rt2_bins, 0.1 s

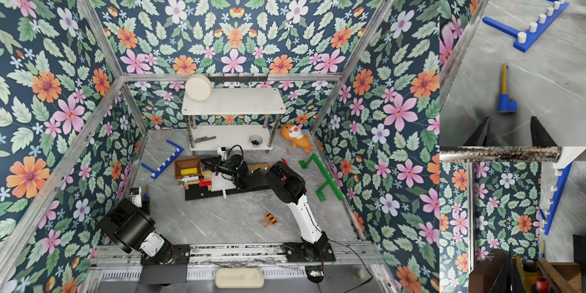R 398 155 143, 36 93 1, 1 0 -100, 5. L 241 458 33, 84 4 -54, 4 -100 0, 44. Camera -125 84 908, 63 -1 -78, -2 -100 0

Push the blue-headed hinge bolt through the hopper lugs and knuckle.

0 128 128 128 128 128 128 255 129 128 127 127 128 128 133
